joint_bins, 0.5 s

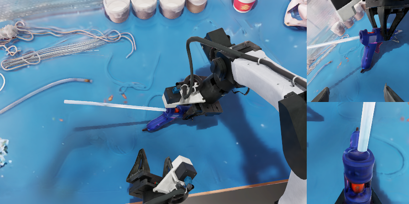R joints 14 109 70 -50 -37 -84, 305 -82 48, -13 59 -80, 99 15 -5, 25. L joints -83 87 28 8 -67 -10, 187 10 95, 95 -13 -29, -28 -75 -59, 68. Camera 11 24 904, 36 -3 -93, -15 -99 -2

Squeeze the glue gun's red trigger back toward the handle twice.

128 128 127 130 127 129 156 128 128 128 128 128 128 188
